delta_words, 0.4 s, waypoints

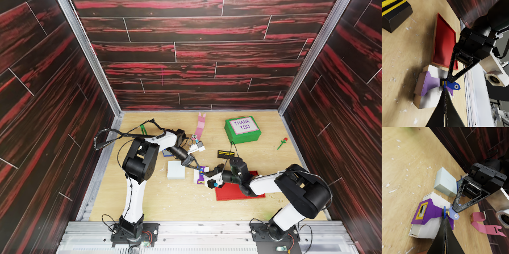R 66 817 368, -87 40 30, -7 -70 71, 2. L 28 809 397, 75 49 -43, 6 -71 -70, 2. Camera 883, -1 77 64, 100 1 0

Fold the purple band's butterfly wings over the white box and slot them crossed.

R left 6 up 6 near 6 cw 4 close 2 L right 7 down 7 near 1 tipnear 1 cw 5 close 2
